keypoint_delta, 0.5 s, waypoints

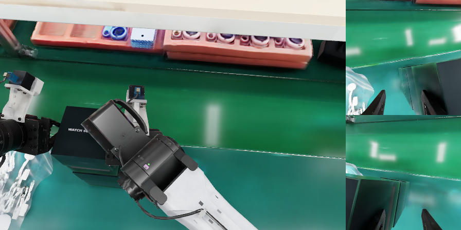R -90 532 215, -22 81 54, 97 22 7, 52. L -262 517 236, 30 80 52, 95 -18 -27, 51. Camera 769, 0 89 46, 100 0 0

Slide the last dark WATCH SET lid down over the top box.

R485534499465471502466494513 L508554498532481486531498500
